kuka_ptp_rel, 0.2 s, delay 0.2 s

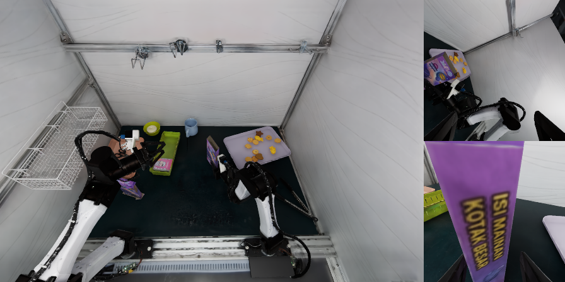R joints 27 123 34 82 0 0, 413 -90 76, 88 46 -13, 46 -89 0, 57. L joints -13 52 54 -5 42 -64, 269 132 397, 58 -81 -4, -30 -26 92, 88. Camera -125 -41 927, 63 -2 -78, -2 -100 1

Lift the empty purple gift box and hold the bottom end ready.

R: GRIP(40.2)
L: GRIP(88.3)
